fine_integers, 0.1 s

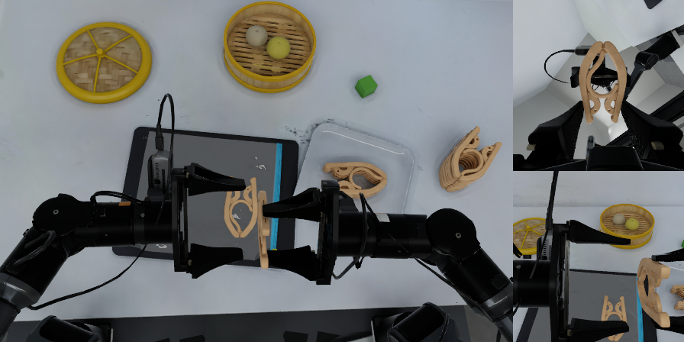R 123 -25 341, 1 100 -2, -72 0 -70, 63. L 148 22 318, 1 -100 -6, -72 3 -69, 99. Camera 3 26 901, 34 -6 -94, -3 -100 5
12315,-2515,34129,-14914,6436,6096,6256,14815,2162,31795,7874,-18021,17081,9868

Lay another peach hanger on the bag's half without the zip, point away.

12025,-2418,35415,-14690,6050,6188,5708,14719,2072,32656,7744,-17850,17366,9979
